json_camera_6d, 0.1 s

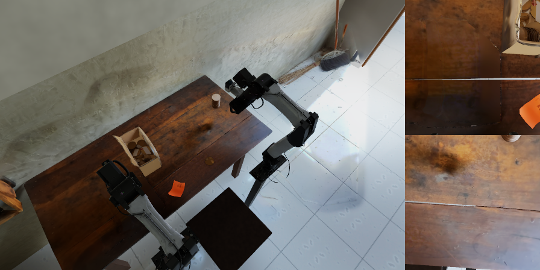R 169 -137 1131, -25 26 93, 72 -59 36, 68. L -295 194 890, -30 12 95, 76 -57 32, 51. Camera 1147, 0 -54 -84
{"right": {"position": [0.169, -0.137, 1.131], "rotation": [-0.647, -0.762, 0.037, 0.720, -0.594, 0.358], "gripper": 0.068}, "left": {"position": [-0.295, 0.194, 0.890], "rotation": [-0.573, -0.816, -0.078, 0.761, -0.565, 0.317], "gripper": 0.051}}

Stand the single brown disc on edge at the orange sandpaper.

{"right": {"position": [0.148, -0.108, 1.138], "rotation": [-0.643, -0.763, 0.062, 0.730, -0.586, 0.351], "gripper": 0.068}, "left": {"position": [-0.283, 0.196, 0.898], "rotation": [-0.600, -0.789, -0.129, 0.731, -0.607, 0.312], "gripper": 0.050}}
